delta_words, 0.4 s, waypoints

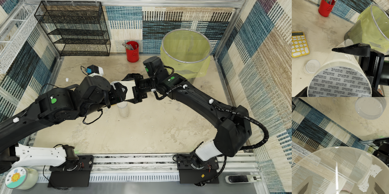R -89 584 386, -86 50 8, 21 51 -83, 82. L -114 524 340, 37 63 68, 86 -51 0, 86. Camera 842, 1 85 52, 100 -1 0

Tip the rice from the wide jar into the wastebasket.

R up 2 tipleft 1 close 42 L up 2 away 2 tipaway 10 cw 17 tipleft 13 close 40
